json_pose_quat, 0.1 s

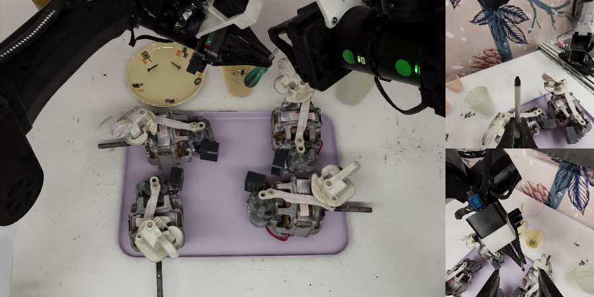R 337 -80 344, 65 51 -56, 62 -78 0, 38. L 370 -57 245, -28 -91 -31, -92 34 -18, 4. Camera -2 1 728, 44 -1 -90, -1 -100 0
{"right": {"position": [0.337, -0.080, 0.344], "rotation": [0.151, -0.835, -0.291, -0.442], "gripper": 0.038}, "left": {"position": [0.370, -0.057, 0.245], "rotation": [0.438, 0.418, -0.692, 0.393], "gripper": 0.004}}

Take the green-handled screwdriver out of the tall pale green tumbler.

{"right": {"position": [0.325, -0.084, 0.353], "rotation": [0.167, -0.789, -0.406, -0.429]}, "left": {"position": [0.370, -0.058, 0.246], "rotation": [0.480, 0.489, -0.642, 0.343], "gripper": 0.000}}
